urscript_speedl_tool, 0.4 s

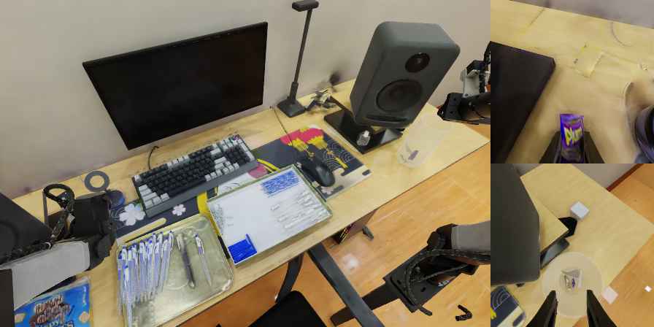R 554 430 536, 17 71 68, 97 -1 -24, 31. L -435 631 307, -64 59 49, 63 3 78, 23. Camera 644, 0 77 64, 100 0 0

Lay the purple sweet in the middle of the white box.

speedl(in_tool([0.000, 0.000, 0.000, 0.00, 0.00, 0.00]), a=5) # right
rq_move(168) # right
speedl(in_tool([0.001, 0.001, 0.001, 0.00, 0.00, 0.00]), a=5) # left
rq_move(201) # left
